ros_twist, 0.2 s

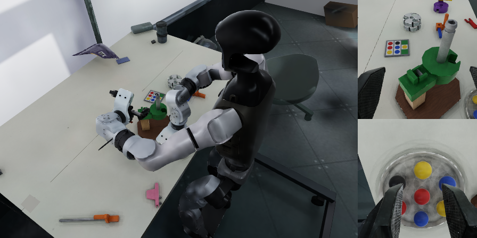R 173 86 54, 2 17 -98, 99 -15 0, 32. L 323 91 200, 9 -92 -39, -100 -10 0, 79. Camera -109 506 825, 34 -54 -77, -84 -53 0

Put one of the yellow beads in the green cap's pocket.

right_twist: {linear: {x: 0.005, y: 0.009, z: -0.046}, angular: {x: 0.00, y: 0.00, z: 0.00}}
right_gripper: {position: 0.031}
left_twist: {linear: {x: 0.000, y: 0.000, z: 0.000}, angular: {x: 0.00, y: 0.00, z: 0.00}}
left_gripper: {position: 0.080}
